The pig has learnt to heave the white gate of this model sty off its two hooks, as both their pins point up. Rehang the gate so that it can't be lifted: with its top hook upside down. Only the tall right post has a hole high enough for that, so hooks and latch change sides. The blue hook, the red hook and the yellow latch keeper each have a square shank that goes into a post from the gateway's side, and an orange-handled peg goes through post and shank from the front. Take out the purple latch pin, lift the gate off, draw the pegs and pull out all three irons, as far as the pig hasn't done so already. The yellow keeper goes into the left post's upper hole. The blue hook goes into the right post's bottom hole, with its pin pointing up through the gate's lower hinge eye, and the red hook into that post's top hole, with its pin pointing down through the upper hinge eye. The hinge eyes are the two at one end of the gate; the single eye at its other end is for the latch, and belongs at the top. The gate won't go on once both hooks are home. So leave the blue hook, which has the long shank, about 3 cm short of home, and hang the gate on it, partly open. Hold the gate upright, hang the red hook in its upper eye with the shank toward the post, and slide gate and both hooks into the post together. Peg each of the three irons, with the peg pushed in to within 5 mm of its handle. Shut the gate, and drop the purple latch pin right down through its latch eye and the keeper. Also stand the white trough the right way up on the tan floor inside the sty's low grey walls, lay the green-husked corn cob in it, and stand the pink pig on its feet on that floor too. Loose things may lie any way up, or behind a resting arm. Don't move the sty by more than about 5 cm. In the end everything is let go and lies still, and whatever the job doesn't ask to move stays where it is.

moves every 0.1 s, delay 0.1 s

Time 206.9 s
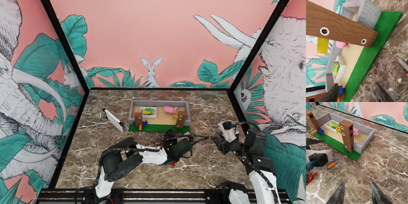C550 R579679335452552571583501555042 L530708354512540591527587458056

L507458518526514501500
L508459517526514501500
L508463515525516501500
L509469514525517503500
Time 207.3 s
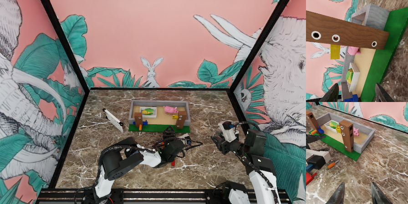C550 R579679335452552571583501555042 L528704358519525595515595472056

L509472512524518504500
L509471512525519504500
L511468511522517501500
L512467510519514499500
